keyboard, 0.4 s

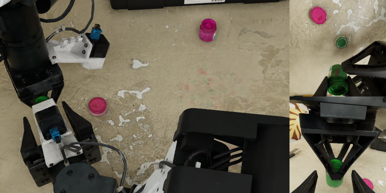R -151 616 356, -43 2 90, 90 -1 43, 60. L -158 606 377, 6 98 -21, 44 -21 -87, 32. Camera 716, 0 84 54, 100 0 0

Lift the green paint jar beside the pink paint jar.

R> a2 f1 w4 x1 L> x17
